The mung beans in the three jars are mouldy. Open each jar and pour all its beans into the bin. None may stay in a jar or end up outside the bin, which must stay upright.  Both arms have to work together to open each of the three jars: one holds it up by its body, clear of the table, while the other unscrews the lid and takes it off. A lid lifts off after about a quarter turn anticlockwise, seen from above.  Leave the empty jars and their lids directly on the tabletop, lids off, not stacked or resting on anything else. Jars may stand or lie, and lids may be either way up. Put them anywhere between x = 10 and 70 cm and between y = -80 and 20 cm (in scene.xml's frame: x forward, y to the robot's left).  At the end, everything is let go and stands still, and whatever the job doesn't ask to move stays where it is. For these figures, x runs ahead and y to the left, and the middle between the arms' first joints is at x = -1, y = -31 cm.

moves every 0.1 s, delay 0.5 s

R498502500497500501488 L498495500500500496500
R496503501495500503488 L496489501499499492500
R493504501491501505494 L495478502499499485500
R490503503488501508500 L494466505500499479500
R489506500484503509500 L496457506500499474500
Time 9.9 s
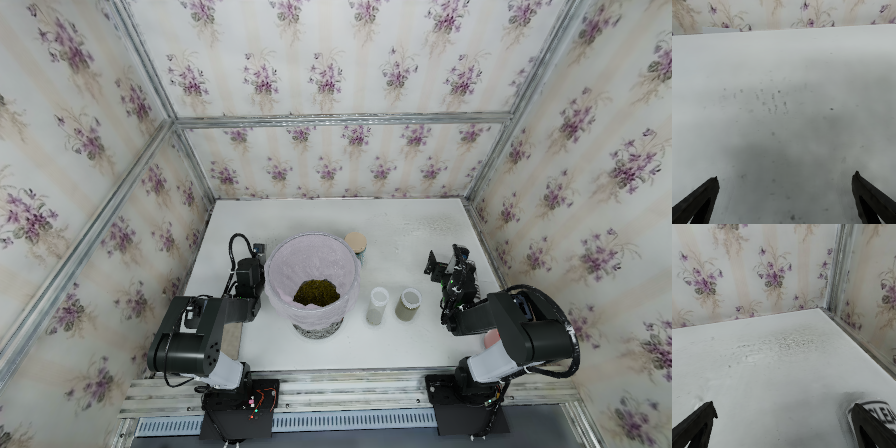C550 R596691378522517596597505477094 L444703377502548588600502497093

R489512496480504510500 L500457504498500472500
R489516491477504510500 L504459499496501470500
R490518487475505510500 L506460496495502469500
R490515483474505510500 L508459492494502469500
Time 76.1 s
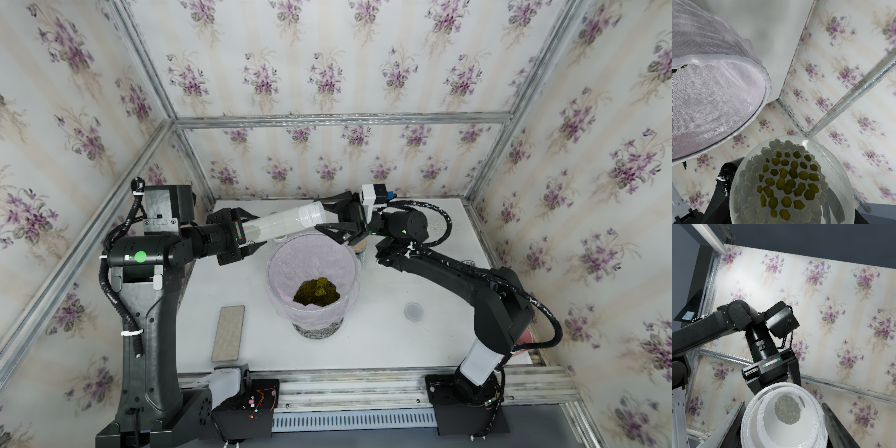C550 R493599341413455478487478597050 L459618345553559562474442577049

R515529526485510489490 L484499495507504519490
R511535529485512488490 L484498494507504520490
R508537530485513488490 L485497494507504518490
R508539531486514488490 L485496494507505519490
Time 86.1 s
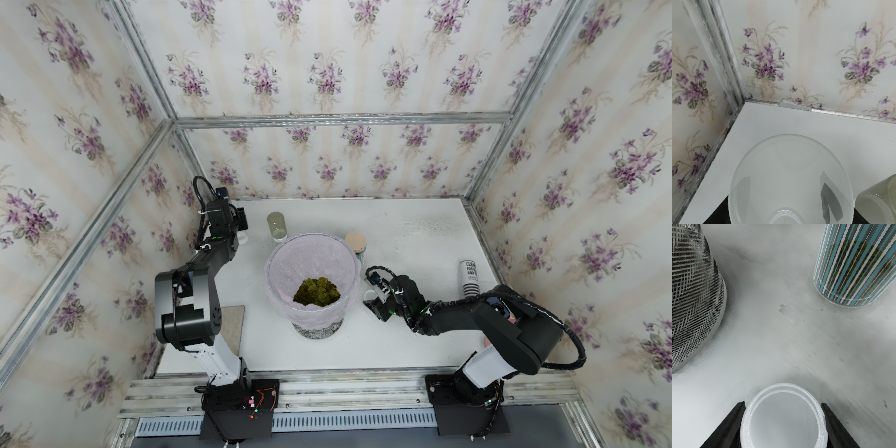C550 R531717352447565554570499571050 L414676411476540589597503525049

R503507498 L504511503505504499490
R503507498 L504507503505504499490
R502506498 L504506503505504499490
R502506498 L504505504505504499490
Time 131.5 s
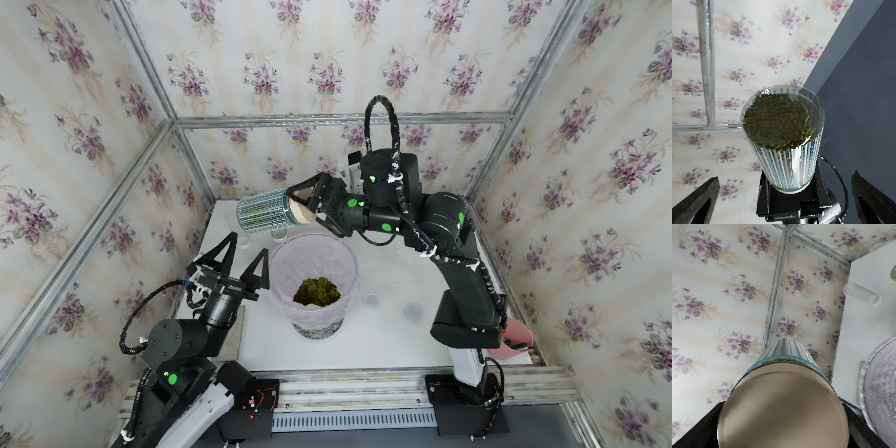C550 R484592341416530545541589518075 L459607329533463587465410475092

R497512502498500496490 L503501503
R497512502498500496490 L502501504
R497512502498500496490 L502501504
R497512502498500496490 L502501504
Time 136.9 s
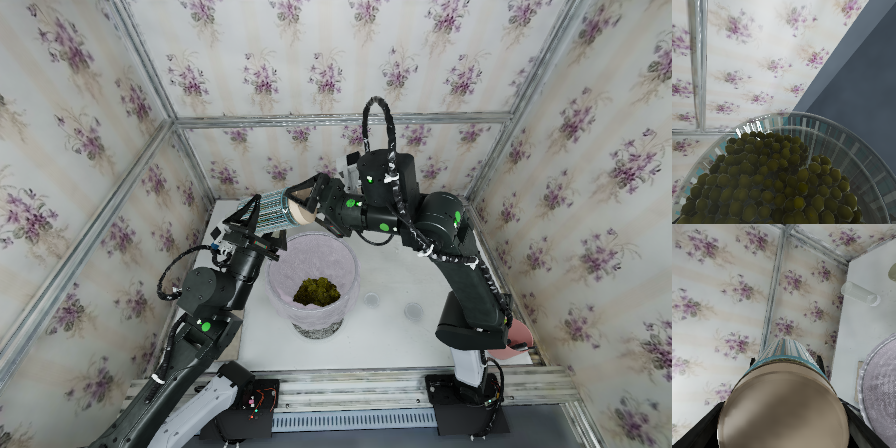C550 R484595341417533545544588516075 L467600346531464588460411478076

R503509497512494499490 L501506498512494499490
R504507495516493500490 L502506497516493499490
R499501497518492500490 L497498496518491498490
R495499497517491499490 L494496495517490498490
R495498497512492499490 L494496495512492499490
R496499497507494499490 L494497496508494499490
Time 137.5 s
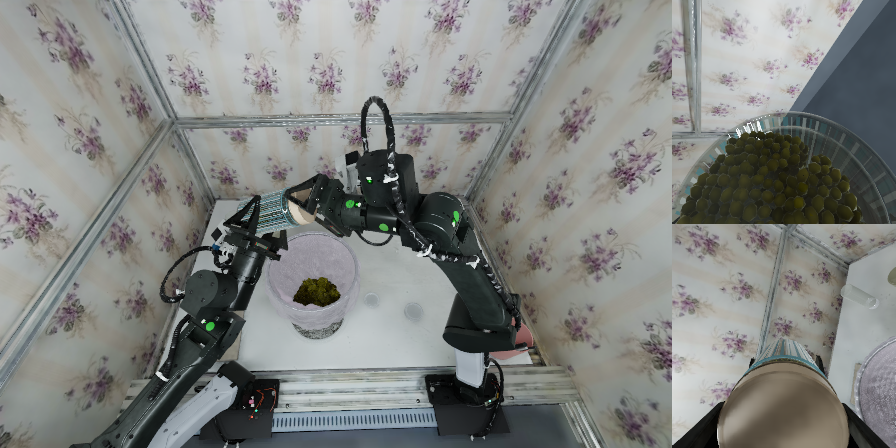C550 R485597341417533545546587520075 L469603346531460586459412474076

R496499497504496499490 L494498497505495499490
R496502497502497499490 L495501498502497499490
R497503498 L496502499
R498504499 L497503499
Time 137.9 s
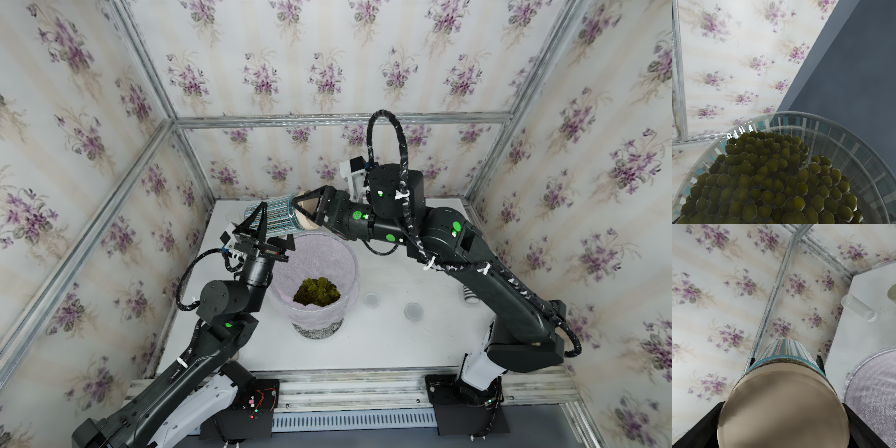C550 R486598341415526545544582536075 L469603346525447581460418459076

R498504499 L497503499
R498504499 L497504500
R498504499 L497504500
R498504499 L497504500
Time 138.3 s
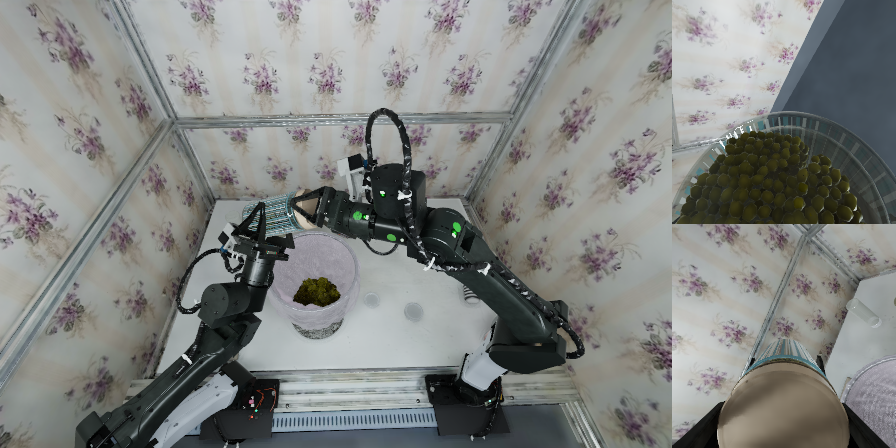C550 R486597341414525544543581539075 L469602345523445580461419456076

R498504498 L497503499
R498504498 L497504499
R498504499 L497504500
R498519500497499493490 L495494496503500497490
R498535500494500488490 L493484491506501494490
R498543501492500485490 L492478489508502493490
R499542501500497484490 L493479488503504494490
R499542501507493484490 L494479488499506495490
R498540500514489483490 L495481490495507496490
R495538499518486483490 L493479489494507496490
R493538499519485482490 L492480490493506496490
R493539499520484482490 L492482491492507496490
R493540499520484481490 L492483491491507496490
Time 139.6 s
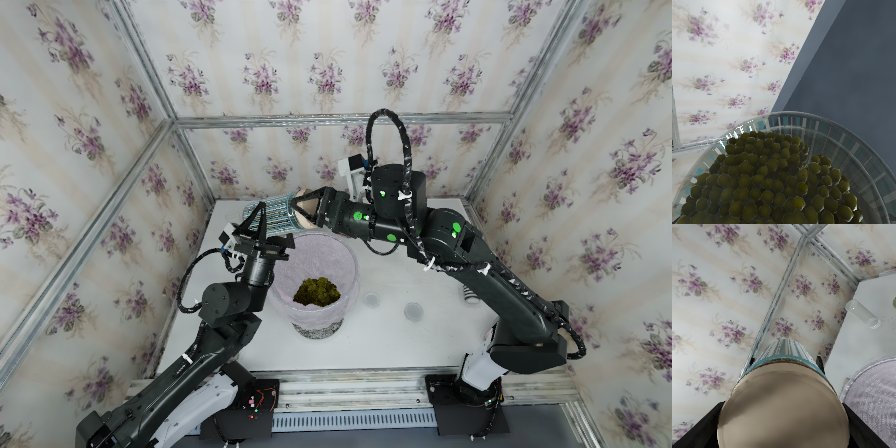C550 R486598341414524545544579542075 L470603346525448581460418459076

R493541498520484481490 L493483490491507497490
R493540497520484482490 L493482489491507496490
R494540497520484482490 L494482489492507497490
R494540497520484482490 L494482489492507496490
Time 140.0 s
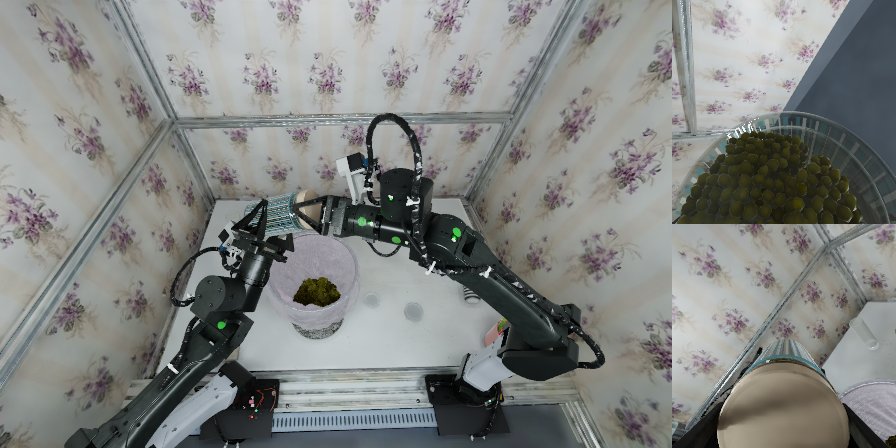C550 R486597341410516540540562567075 L470602346532461586460412475076

R494540497520484482490 L494482489492506497490
R494541499519485483490 L495482490492506497490
R494542500519485483490 L496481490493507497490
R495543501518486483490 L497481490493507497490
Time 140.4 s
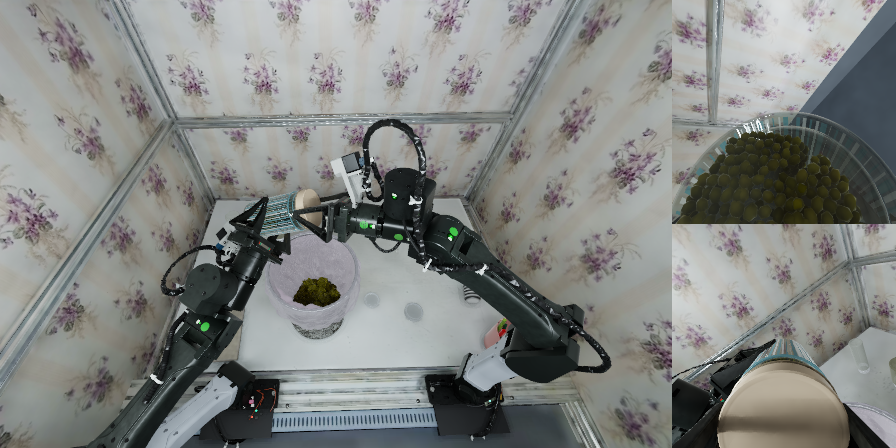C550 R486596341406511533535543584075 L470603346538474588461409490076

R496543501518486482490 L498481490493508497490
R496543502518485482490 L499481490493507497490
R495543502517485482490 L500481490494507497490
R500539503509489483490 L501480490498506497490
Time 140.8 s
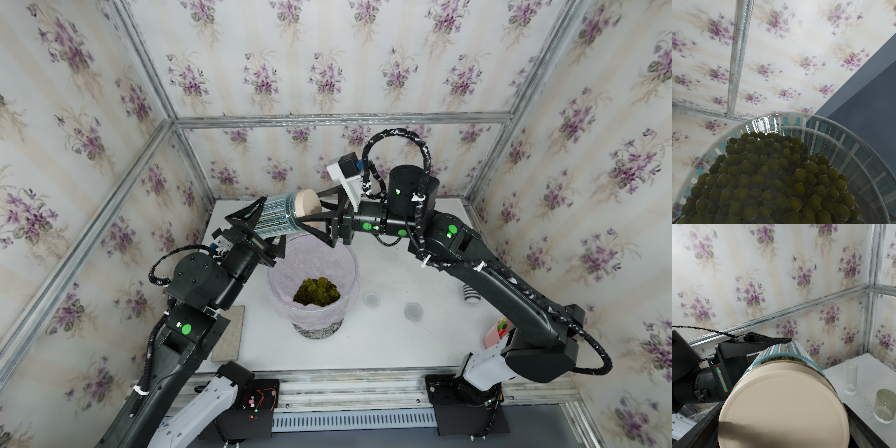C550 R486595340403507523524516596075 L469603345544487589463407505076

R506536503501493484490 L502483490501505497490
R516530503495497485490 L502485492504503497490
R523524502492498486490 L500483493505502497490
R528520500491499488490 L497487495509501503490
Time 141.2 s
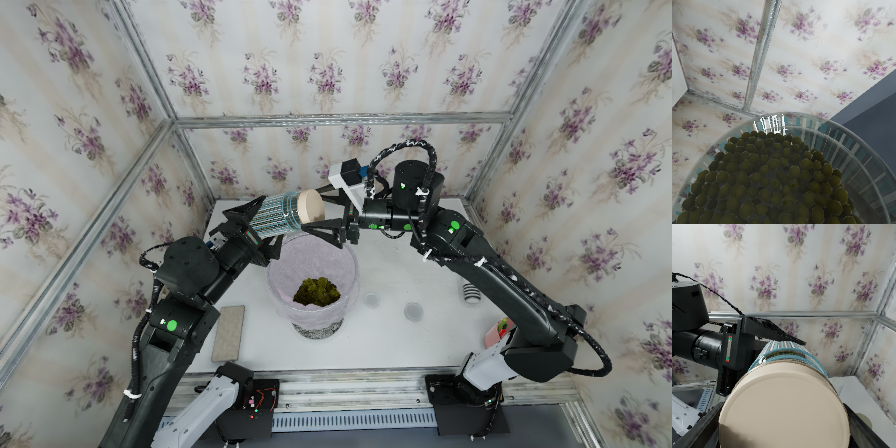C550 R487594339401506514513488598075 L468603345548500588463409520076

R531516497490499489490 L495493497512501510490
R530530504488501486490 L493496498515501514490
R528544514485503483490 L493500499515502517490
R524558522483505481490 L495499498515503517490
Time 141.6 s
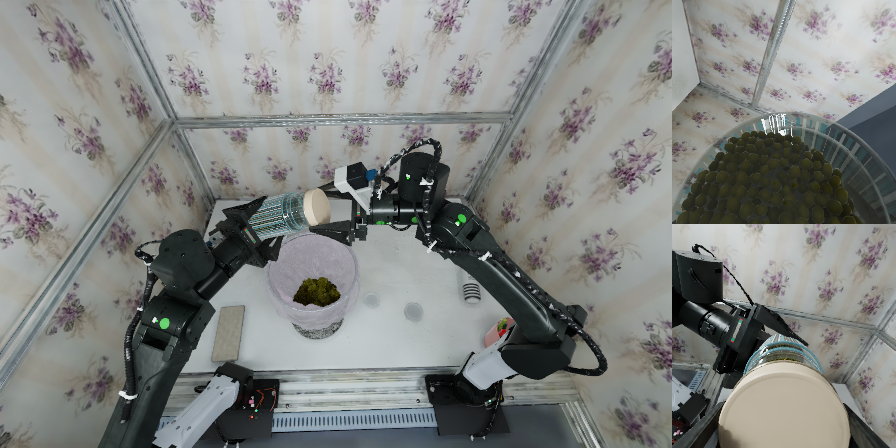C550 R493593339401509510508478597075 L468604344551506586464411527076

R517568527481506479490 L495493496516503518490
R513574528480506479490 L495492495516504518490
R510573526480505479490 L495492495515503518490
R509577529480505479490 L494493496516503520490
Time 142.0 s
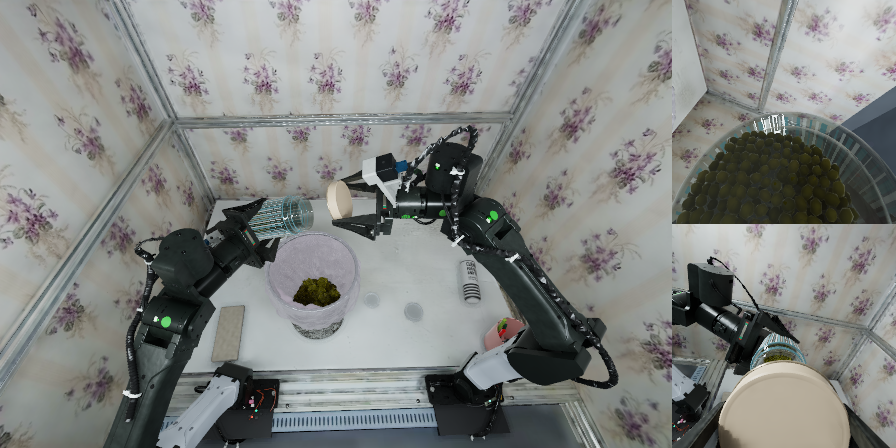C550 R503589339401509513510476597075 L466608346550509586474407525076

R509579531480506479490 L495493496516504522490
R506571524480505481490 L497490496514503517490
R504562517481504484490 L500489496512503512490
R505561516482504484490 L500485494514504515490
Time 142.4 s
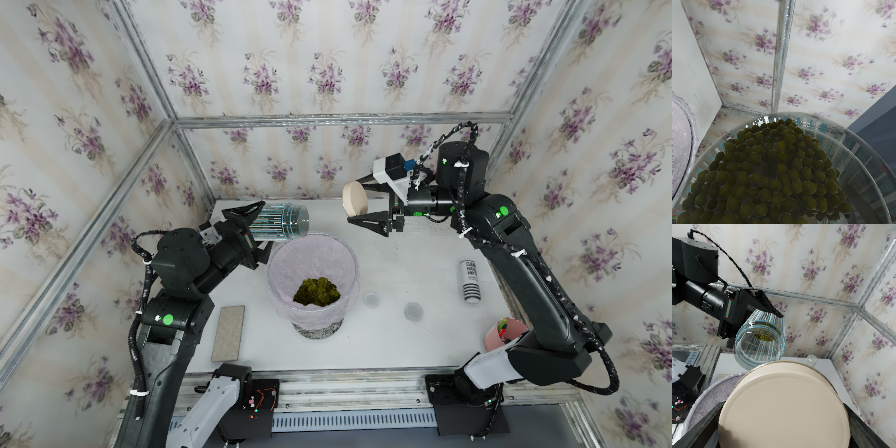C550 R509597347404519519515479597075 L463609347549511587490402518076

R508565521482505483490 L497483495516503519490
R509569523481506482490 L497479496518503524490
R508571523480505482490 L500475496519503526490
R507566517481504483490 L505472495519503527490
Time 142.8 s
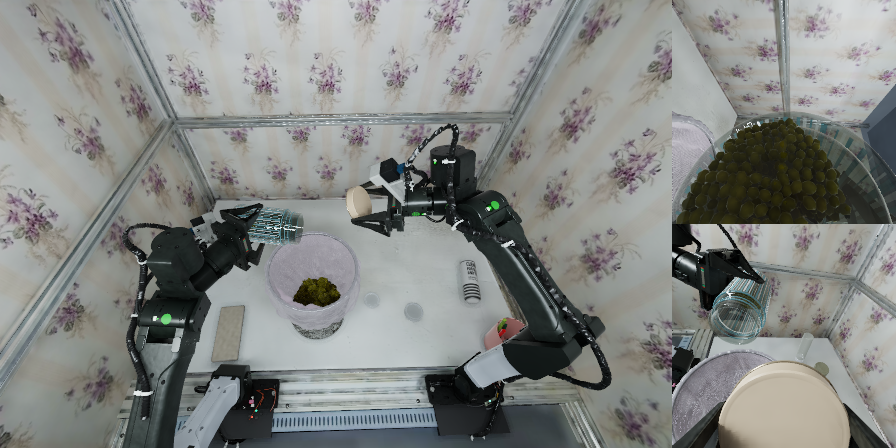C550 R511606353407528522518483597075 L461611347549513586506401512076

R507560512482504485490 L507472494519503528490
R506553507483503487490 L508472494519502528490
R505548504483502488490 L507473495519500528490
R505544503484502489490 L506473497519499528490
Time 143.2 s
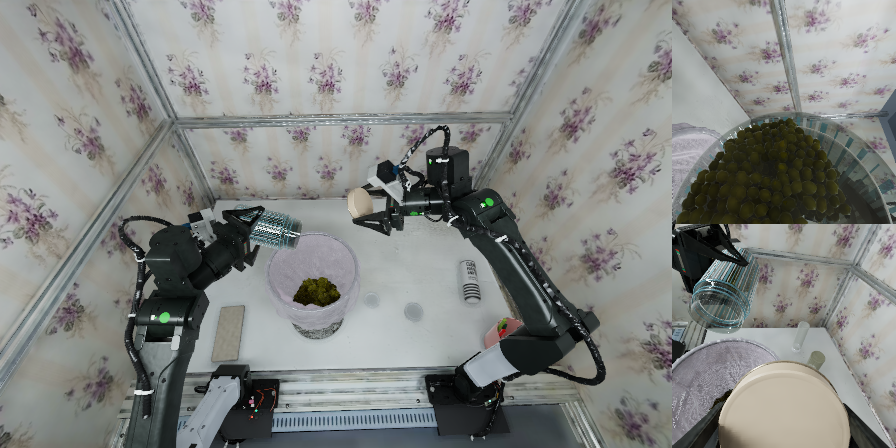C550 R513613358409533525521484596075 L461611347548516586524403505076

R504543502484501489490 L505473497519498528490
R504543502484501489490 L504473498519497527490
R504542502484501490490 L504474498518496526490
R504542502484501490490 L499479499514495519490
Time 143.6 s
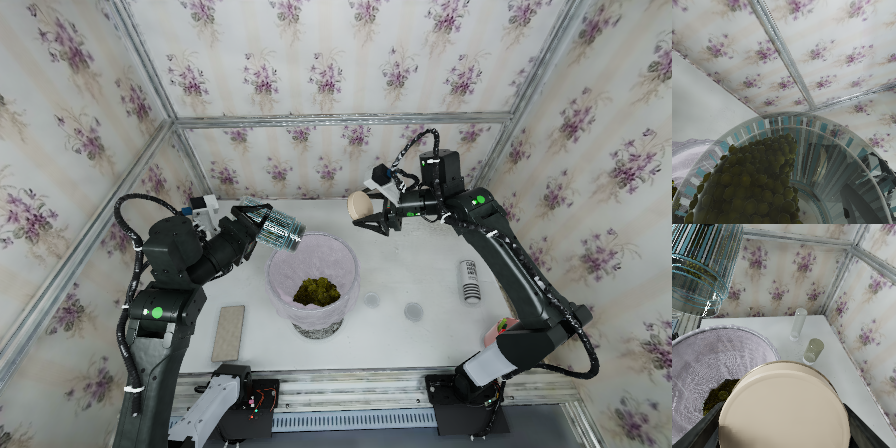C550 R514617361411537527522485596075 L465606346550519585548413492076

R504542502484501490490 L497481501513495517490
R503542502484501490490 L496484501511495515490
R503542502484501490490 L499483500511496514490
R503542502484501490490 L501483499511497512490
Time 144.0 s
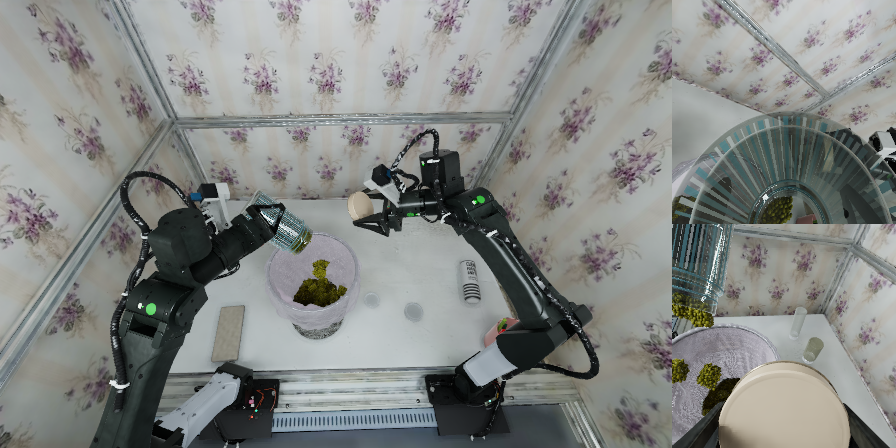C550 R514617361411538527522484596075 L471601344548521585569432477076

R503542502484501490490 L499483499511496511490
R503542502484501490490 L499483500510496511490
R504539500484501490490 L499482500510496510490
R505531497487501492490 L496481499510496506490
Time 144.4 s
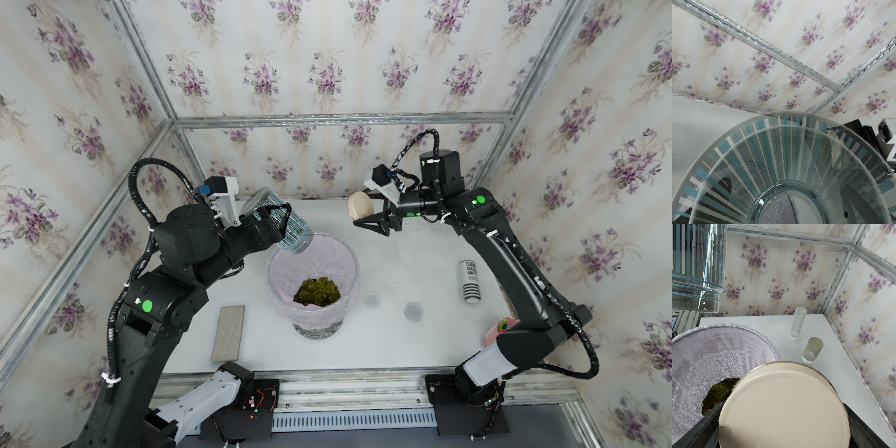C550 R514617361411538527522484596075 L473600344545523587578443475076

R505520493490501494490 L493484500508496503490
R505513492493500496490 L492485500507496501490
R505511492493500496490 L493484500507497499490
R504510491493500497490 L494484500507497499490
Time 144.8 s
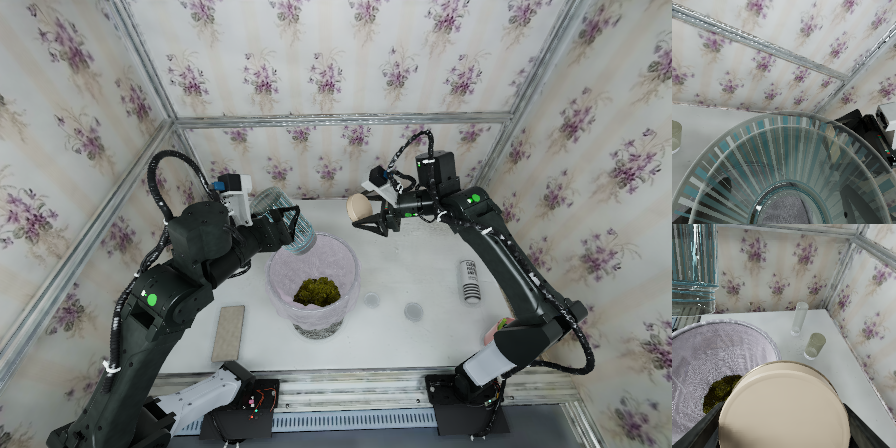C550 R513623363413542525522489597075 L476600344543525587585455472076

R504510491493500497490 L495483499506498498490
R504510492494500497490 L495483499506498498490
R504510492494500497490 L495483499506498498490
R504509492494500497490 L496484500506498498490
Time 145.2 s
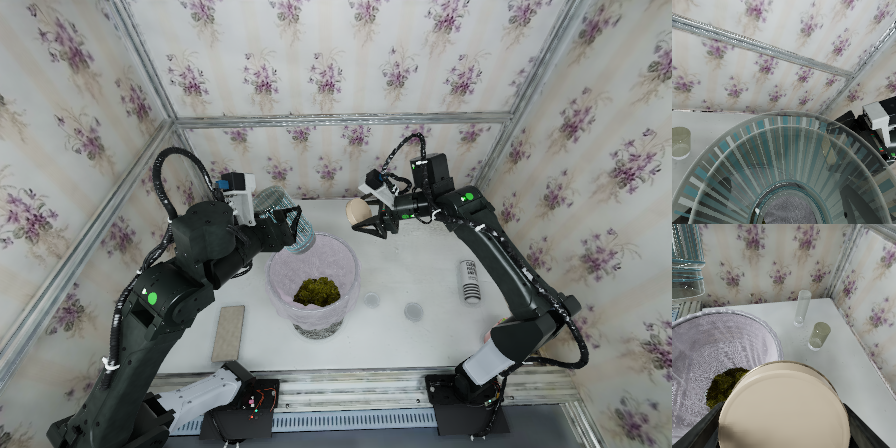C550 R514625363414545524523491597075 L476600344540525588587459472076

R504508492494500497490 L496484500506498498490
R504508492494500497490 L496484500506498498490
R504508492494500497490 L496485500506498498490
R504508492494500497490 L496484500506498498490
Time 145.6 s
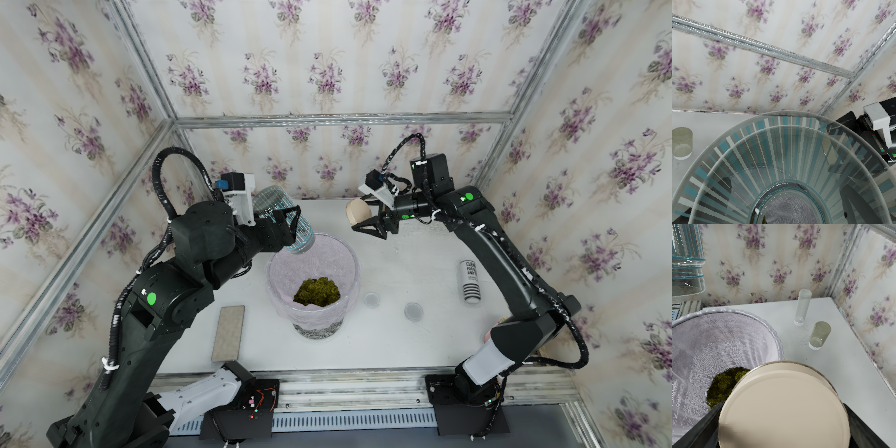C550 R514626363414545524523492597075 L475600344540525588587459472076

R504508492494500497490 L496484500506498498490
R504507493495500497490 L496484500506498498490
R503504494496500498490 L496484500506498498490
R502502496 L496484500506498498490
R501500497 L496485500506498498490
R501499498 L498488500505499498490
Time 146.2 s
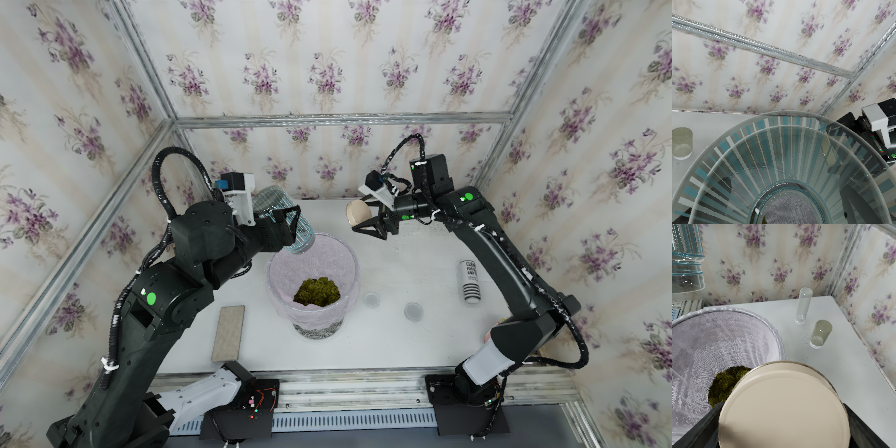C550 R514627363415547523523493597075 L475600344540525588587459472076

R501499498 L499490500504500498490
R501499498 L499492499503500498490
R501499498 L499492499503500498490
R501499498 L500492499503500498490
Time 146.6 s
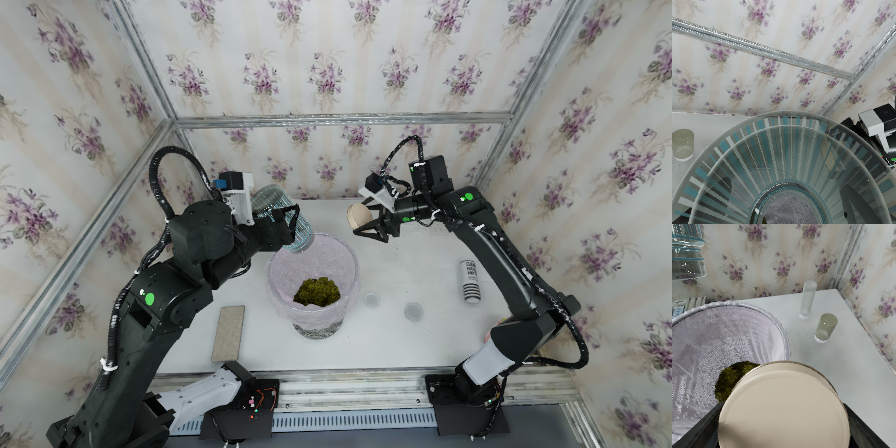C550 R515628362415549522523496597075 L475598344539524589587460473076

R501499498 L500492499503500498490
R501499498 L499492499503500498490
R501499498 L500492499503500498490
R501498498 L500492499503500498490
R501498499 L500492499503500498490
R501498499 L500492499503500498490
R500498499 L500492499503500498490
R500498499 L500493499503500498490
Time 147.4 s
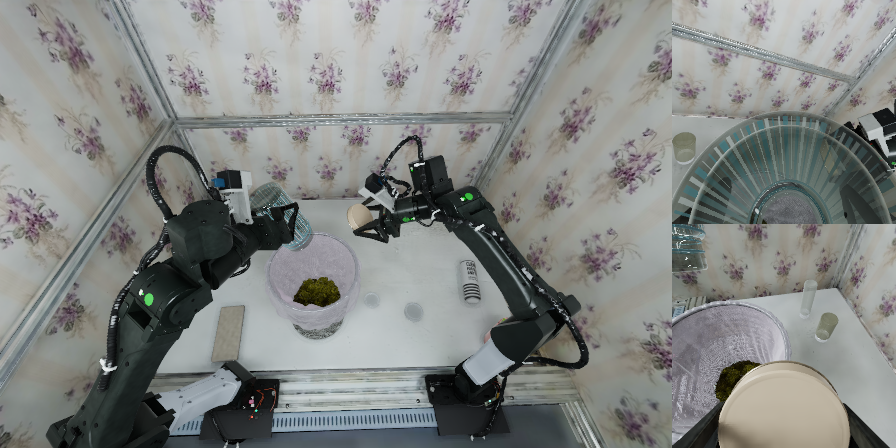C550 R515629362416549521523496597075 L474598344538523589588460473076

R500498499 L500494499503500498490
R500498499 L500494498
R500498499 L499495498
R500498499 L499497499
R500498499 L499497499
R500498499 L499498499
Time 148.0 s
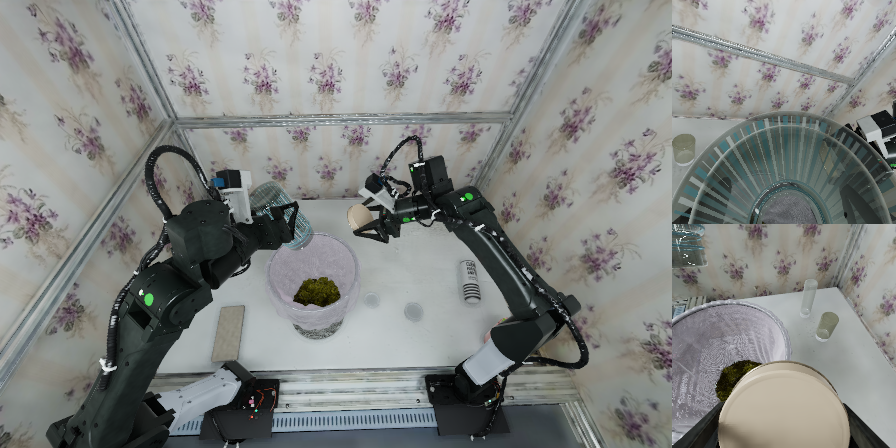C550 R515629362416549521523496597075 L474597344538522590587460472076

R500498499 L500498499
R500498499
R500498499
R504507506499502498490 L495501510501499501490
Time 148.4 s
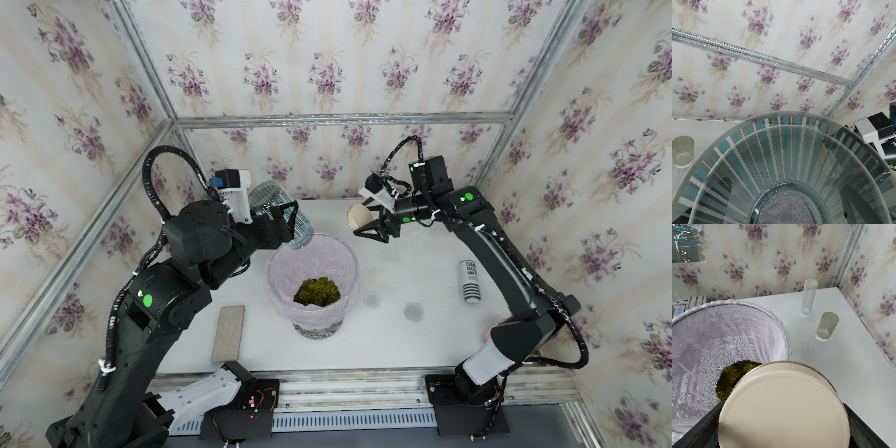C550 R515629362416549521523496597075 L474596344538521590587460472076

R507516514498503495490 L491504520502497502490
R511527521497505492490 L487508532503496504490
R512538528495506490490 L488514539503496506490
R511544530494506488490 L490517541502498507490
R509549529493506487490 L490518541502500507490
R507550526493506487490 L489518540502500507490
R505549524494506487490 L487518539503501506490
R504538518496504490490 L493510526504502504490
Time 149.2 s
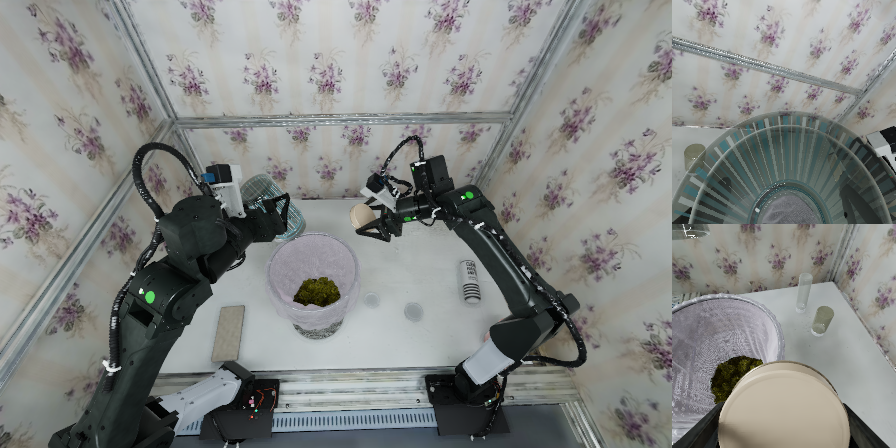C550 R518633366419553524527496596075 L468596350530518594590463478076

R502542516495504489490 L493511525504502504490
R500547515494504488490 L492516527503502505490
R498556516492504486490 L487522532502502505490
R498549513493503489490 L489521527501501504490
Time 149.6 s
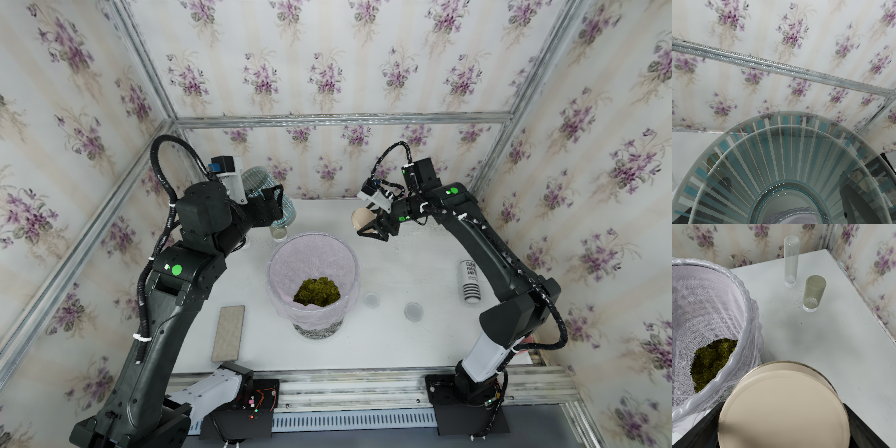C550 R520645374427564526532499595075 L462603364523521595594470484076

R497549510493503489490 L492526524501502504490
R497548509494504489490 L494528521501503505490
R495552511494504488490 L490532523501503505490
R496546509494504490490 L492526519501502504490
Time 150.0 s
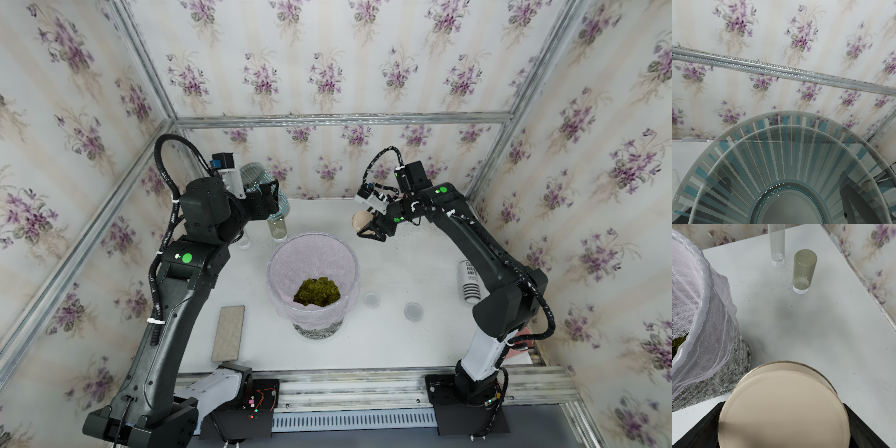C550 R521655379435571527537499593075 L458607372520519596596475485076

R497547509494504490490 L494529517501503504490
R498546508494505490490 L496531514501503504490
R496549509494505490490 L493537515501503504490
R496543506494504492490 L494530513500503503490
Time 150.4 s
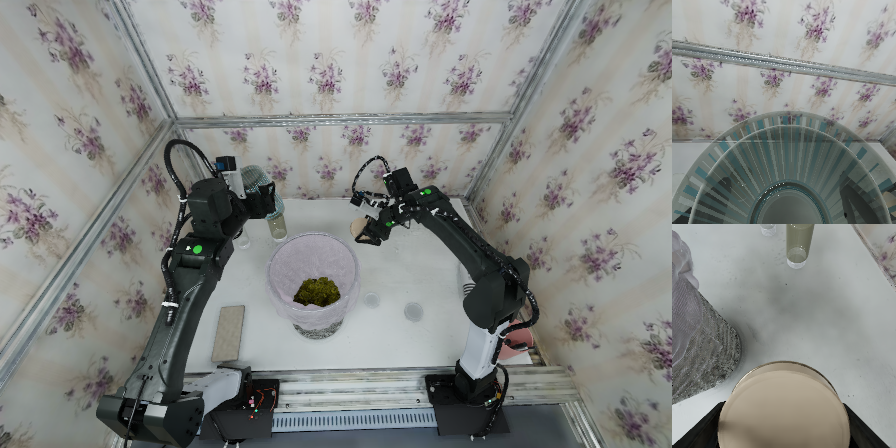C550 R521667381444579525539499592075 L454616379518521596597479487076

R497543505494504492490 L495532512500503503490
R498541505495504492490 L496532511501503504490
R497545505495504491490 L495540511500503504490
R498540503495503492490 L496533509500503503490
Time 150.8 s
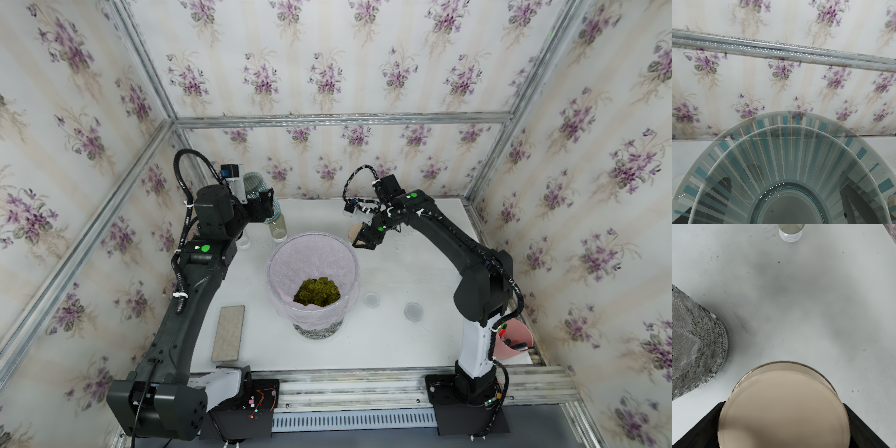C550 R520677384452584524542499591075 L451626384516523596598484487076

R498541502495503493490 L495534508499502503490
R499539502496503493490 L496533507500503503490
R498542503496504493490 L495539507500503504490
R498547501495503493490 L494546507499503504490
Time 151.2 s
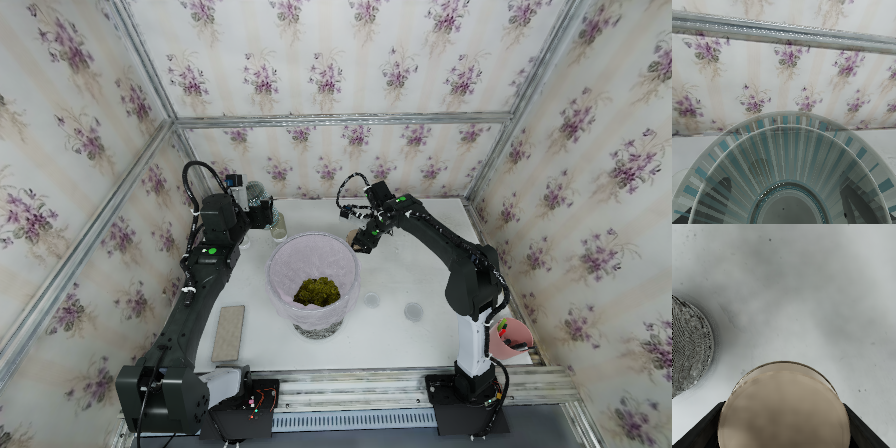C550 R519688386460589522545499589075 L448639387515526595598488487076

R499549500494503493490 L494548506499503504490
R500544499495503494490 L495540504500503503490
R500542499496503495490 L496538504501503503490
R500541498496502495490 L496537503501503504490
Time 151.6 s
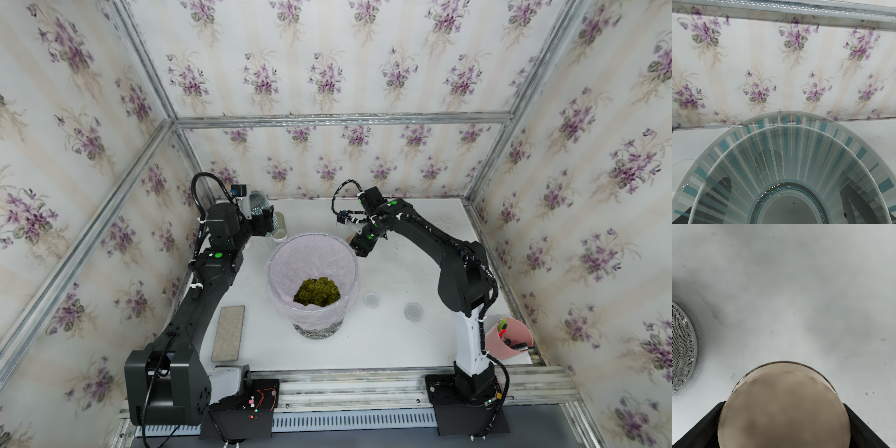C550 R519694388464591522547497588075 L446648389515527595599491487076

R499536497497502496490 L497531502501503503490
R500537496497501497490 L497534501501503503490
R500537495497501498490 L497536501501503502490
R500536496497501498490 L497539500501502502490
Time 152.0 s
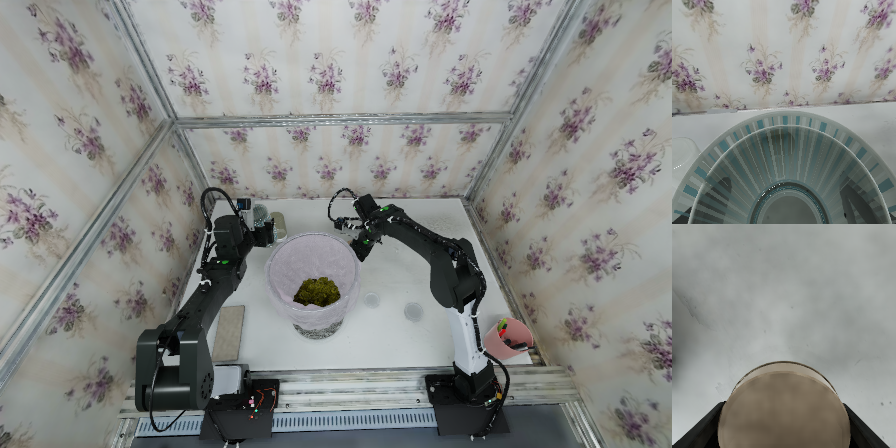C550 R519704389469593520548498588075 L444663391513532594599495488076

R500535497497501498490 L497541499500502502490
R500529496497501498490 L499526498
R500526496497501498490 L499520499502502501490
R500523495497501498490 L499517499503502500490
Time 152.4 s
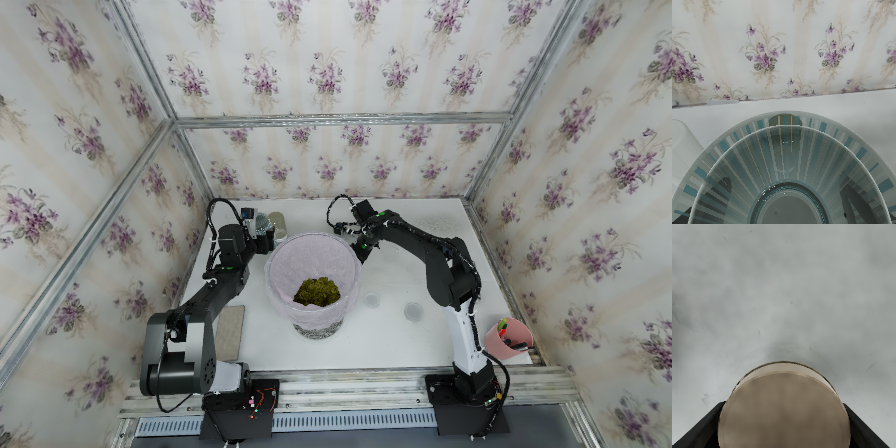C550 R519710389471593520549497587075 L443674392513533594599499487076

R501523494497501498490 L499517498
R501522493496500498490 L500522496
R502521492496500497490 L501519496
R501519493496500498490 L501517497
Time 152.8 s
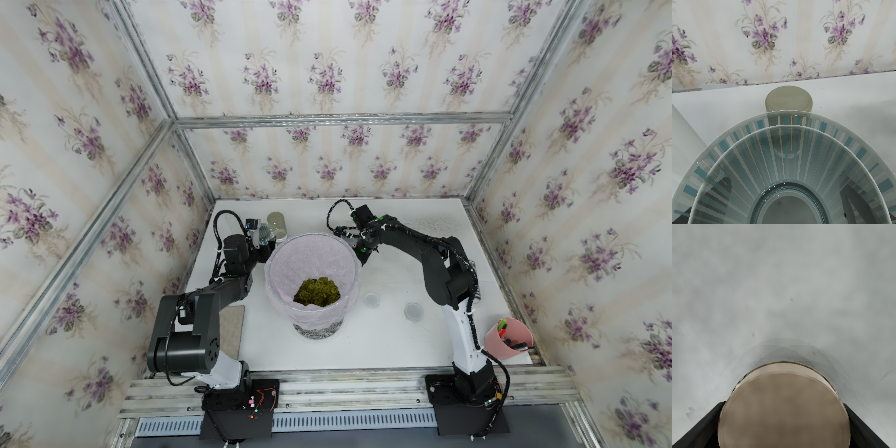C550 R519715389471593520549497587075 L442685392512535593599501487076

R501519493496500498490 L501514496
R501519493496500498490 L501513495
R501519493496500498490 L501514495
R501519492496500497490 L502516495
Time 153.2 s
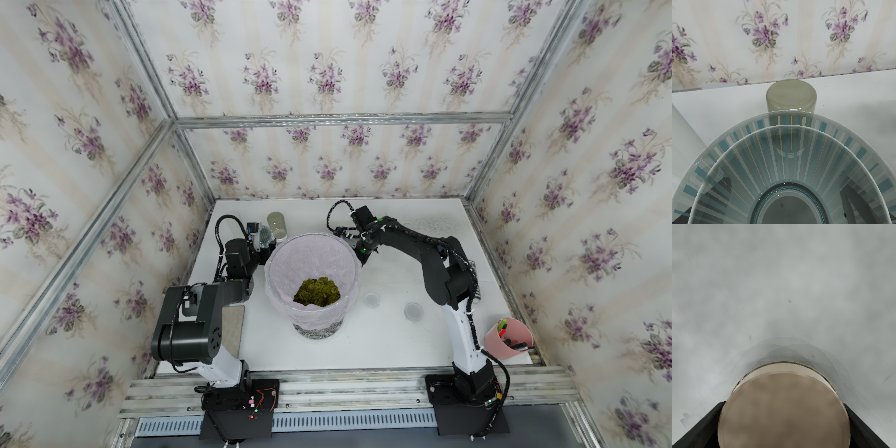C550 R519716389470593521549496587075 L442690392512533594599501487076

R502517492496500498490 L502516494498502499490
R501513493497500498490 L502516493498502499490
R501512494497501498490 L502515494498502499490
R501511495497501498490 L502513494498502499490
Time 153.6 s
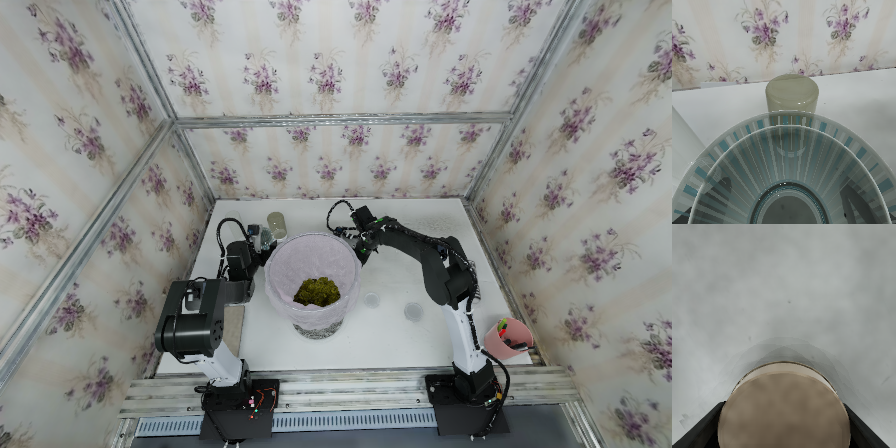C550 R519717390470593521549496587075 L441692393512532594599502487076

R501511495497500498490 L501512494498502498490
R501511495497500498490 L502510493498502498490
R501510495497500498490 L502510493498502498490
R501510495 L502511493498502498490
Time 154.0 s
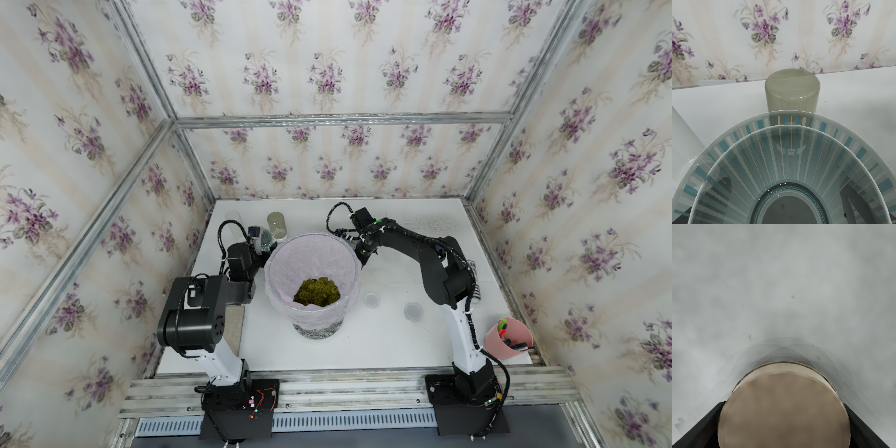C550 R519718389471594520549497587075 L441694393512532594599502487076

R501510495 L502512493497502498490
R501510496 L502512493497502498490
R501510495 L502512493497502498490
R501509496 L502512493497502498490
